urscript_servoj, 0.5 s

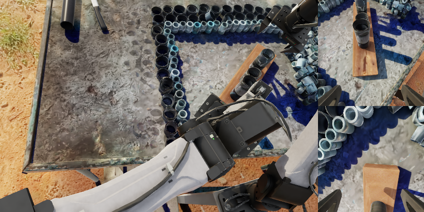R joints -30 127 110 -62 -4 22, 420 -531 82, 20 -2 -98, -77 -62 -14, 92. L joints -75 128 105 -21 -11 -15, 191 -265 129, 37 -63 -68, -84 -54 5, 91. Camera 79 12 605, 34 -22 -91, -26 -96 13
servoj([-0.5189, 2.2142, 1.9140, -1.0817, -0.0709, 0.3885]) # right
rq_move(0) # right
servoj([-1.3027, 2.2266, 1.8380, -0.3701, -0.1852, -0.2587]) # left
rq_move(3) # left

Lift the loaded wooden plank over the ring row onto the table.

servoj([-0.5326, 2.1600, 1.9283, -1.0793, 0.0184, 0.4225]) # right
rq_move(1) # right
servoj([-1.3047, 2.2112, 1.8153, -0.4985, -0.2137, -0.2533]) # left
rq_move(0) # left
